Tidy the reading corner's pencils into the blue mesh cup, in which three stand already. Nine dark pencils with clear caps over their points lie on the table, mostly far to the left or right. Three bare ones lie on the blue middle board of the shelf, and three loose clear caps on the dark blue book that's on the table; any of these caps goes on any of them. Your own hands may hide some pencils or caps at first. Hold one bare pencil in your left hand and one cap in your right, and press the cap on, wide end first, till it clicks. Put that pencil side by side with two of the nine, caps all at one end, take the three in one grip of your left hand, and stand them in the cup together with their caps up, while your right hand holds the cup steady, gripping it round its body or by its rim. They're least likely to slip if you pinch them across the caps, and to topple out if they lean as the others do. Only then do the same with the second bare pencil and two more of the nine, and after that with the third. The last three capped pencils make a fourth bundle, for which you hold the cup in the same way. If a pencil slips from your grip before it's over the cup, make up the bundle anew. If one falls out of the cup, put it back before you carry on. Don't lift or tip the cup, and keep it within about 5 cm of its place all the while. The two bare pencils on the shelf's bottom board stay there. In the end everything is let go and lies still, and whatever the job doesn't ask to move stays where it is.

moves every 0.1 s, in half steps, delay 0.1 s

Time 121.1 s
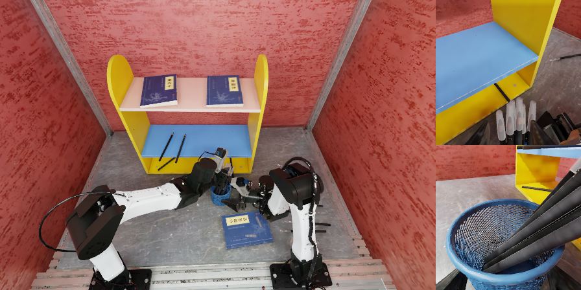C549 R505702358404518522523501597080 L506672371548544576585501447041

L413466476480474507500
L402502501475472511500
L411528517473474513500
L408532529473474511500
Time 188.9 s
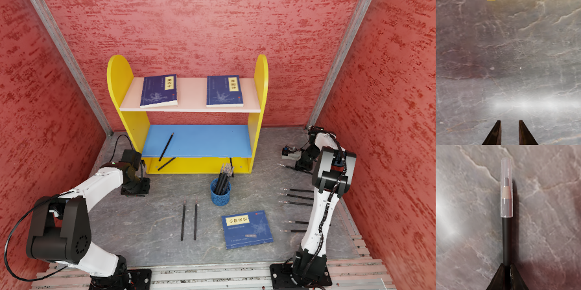C549 R595714398481598507534500594007 L420699355499597523600500504018

R496510492496498500494
R497510490496498500494
R495486490
R495464490
R485430477496508500494
R476394463498516500494
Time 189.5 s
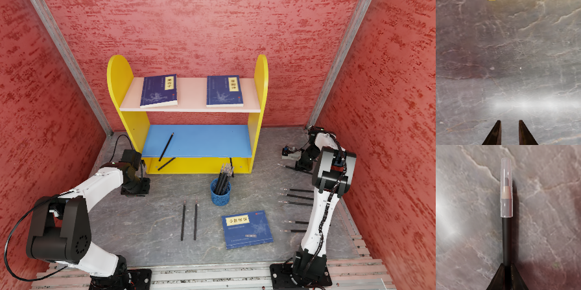C549 R595714398480598506534501594007 L420699355499597523600500504018

R465384450502522498494
R457382440504524498494
R453400436504524498494
R468430456504518498494
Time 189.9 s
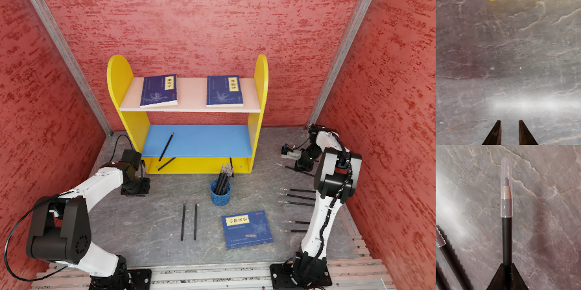C549 R590705390480598505540503592007 L420699355499597523600500504018

R468442458504520498494
R466440456506520496494
R459432444506522496494
R470432466510518495494
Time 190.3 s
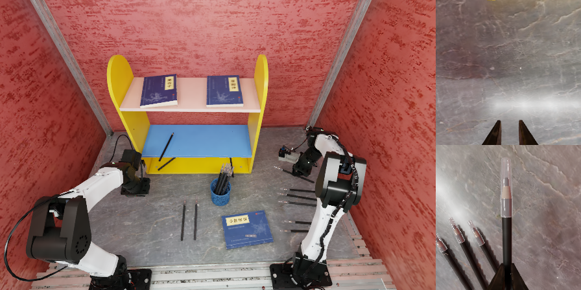C549 R584700381480598504547506588007 L420699355499597523600500504018

R474432469512520495494
R472440459508522494494
R463440440506522496494
R472444459506518494494
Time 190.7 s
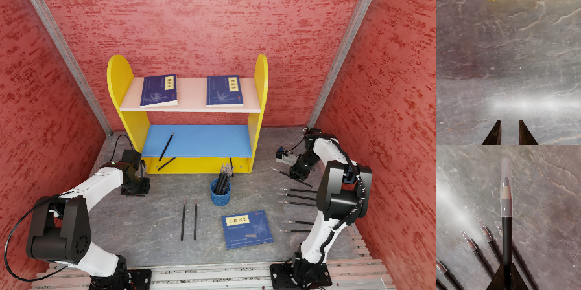C549 R577692372480598507554505584007 L420699355499597523600500504018

R472444459506520494494
R468448452504522494494
R457450438502526494494
R470452454504522494494
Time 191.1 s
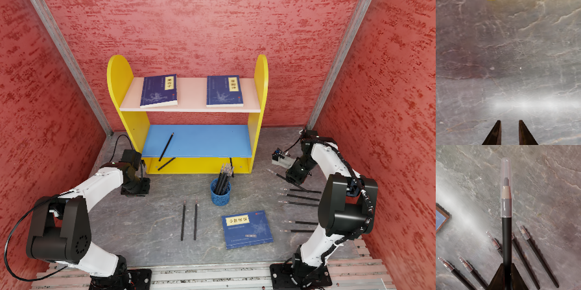C549 R572688365481598509559504581007 L420699355499597523600500504018

R470454456504524494494
R464460454502524494494
R451460441502526492494
R464462456504522494494
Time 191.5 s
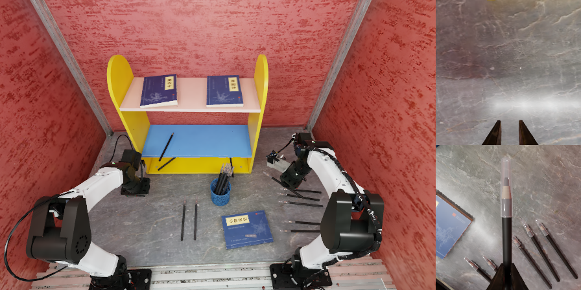C549 R562683356482598510565504576007 L420699355499597523600500504018

R466466460504524494494
R460472460504526494494
R446476453502526494494
R438474455504528494494
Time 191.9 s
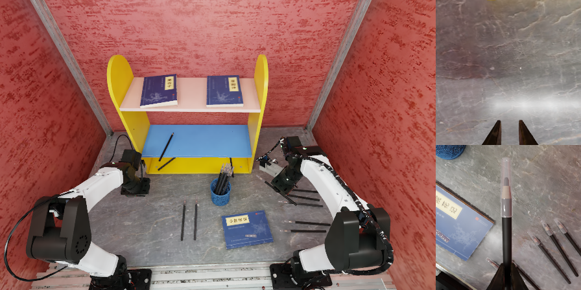C549 R553680349483598511570504572007 L420699355499597523600500504018

R440474461506534494494
R453480472506532494494
R453482474506532496494
R451480475508534496494
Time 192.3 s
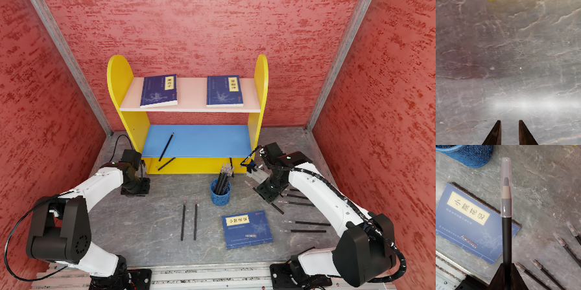C549 R541679341486598510574504567007 L420699355499597523600500504018

R461480482510528497494
R457478482512530499494
R451478483512532499494
R458478490512528499494
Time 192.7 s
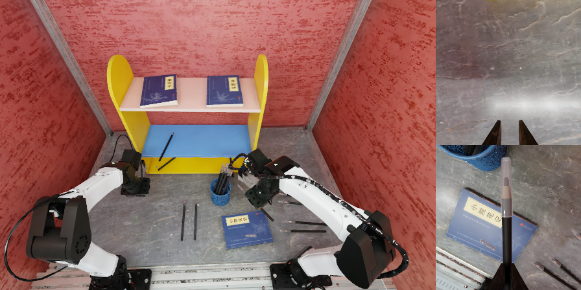C549 R532680335489599510580503561007 L420699355499597523600500504018

R448476489512528501494
R442476493514530501494
R448472499514526503494
R440470499516528505494
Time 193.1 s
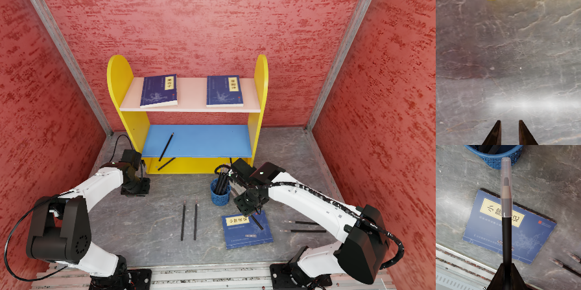C549 R525681330491599510583502555007 L420699355499597523600500504018

R434470499516530505494
R442470503516526505494
R434476505516526505494
R431480510516530505494
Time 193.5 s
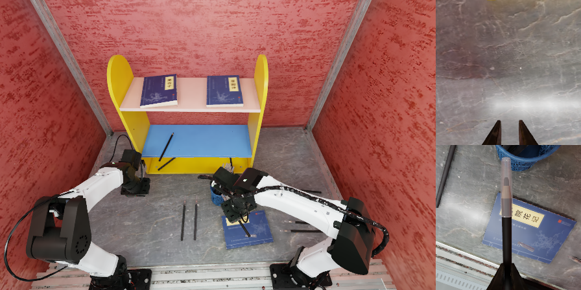C549 R514681325494599511587500549007 L420699355499597523600500504018

R439478515516526505494
R431486516516526507494
R427492522516528509494
R433488525518524509494
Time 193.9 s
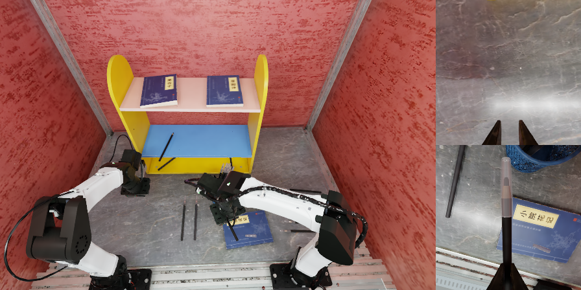C549 R505684323497599511591498541007 L420699355499597523600500504018

R426496530518524509494
R424498536517526511494
R432492537517522511494
R430500540517522511494
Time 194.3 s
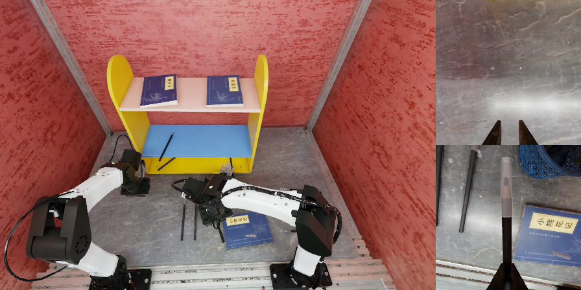C549 R496688324499599512594497533007 L420699355499597523600500504018

R426504544518524509494
R434498543517520511494
R430506544516520509494
R432508547516520509494
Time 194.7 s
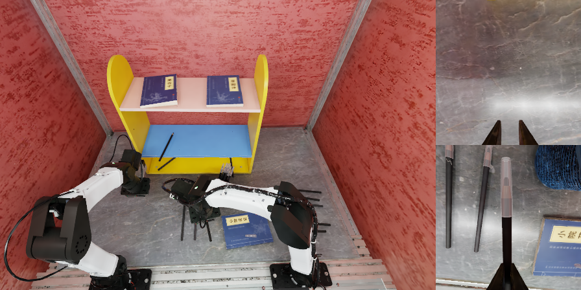C549 R488694327501599513597496525007 L420699355499597523600500504018

R430502546518520509494
R436510545516520509494
R442506541516520507494
R440502541516518509494
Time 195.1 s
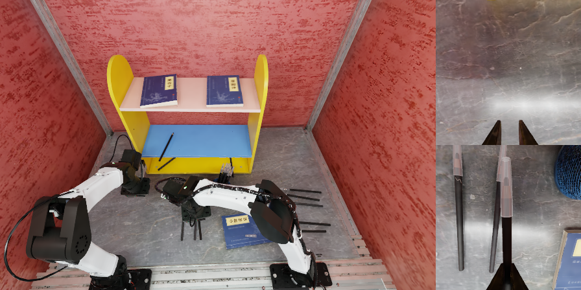C549 R480701331502599513598496517007 L420699355499597523600500504018

R446500539518516509494
R456494534516514507494
R464490530516512507494
R470488529516512507494
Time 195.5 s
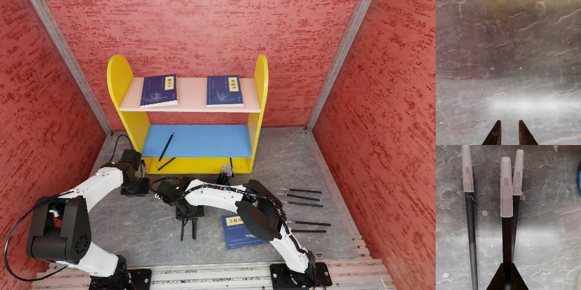C549 R474706333502599513599496511007 L420699355499597523600500504018

R479490525516510507494
R479490525516510507494
R477490525516508507494
R479494523516508505494
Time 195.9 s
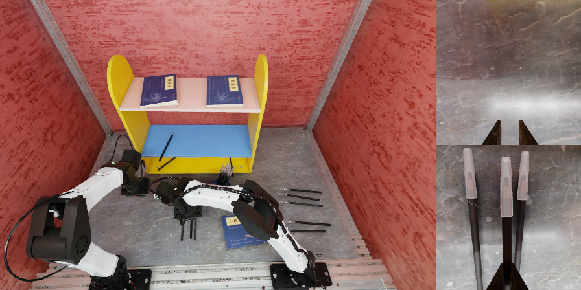C549 R472708334502599514600497508007 L420699355499597523600500504018

R481494523516508505494
R481486523516506505494
R483480523516506505494
R485478523516504505494
